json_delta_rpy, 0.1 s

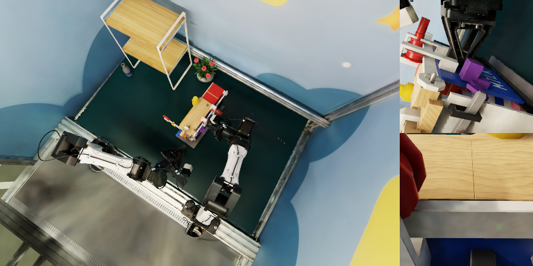R 410 -98 148, 5 94 -33, 100 -6 0, 29. L 233 -67 181, 95 -23 -21, -29 -40 -87, 17. Camera 183 -180 1007, 18 11 -98, 53 -84 1

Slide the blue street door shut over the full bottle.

{"right": {"position": {"x": -1.9, "y": 0.0, "z": 0.8}, "grip": 0.31}, "left": {"grip": 0.18}}
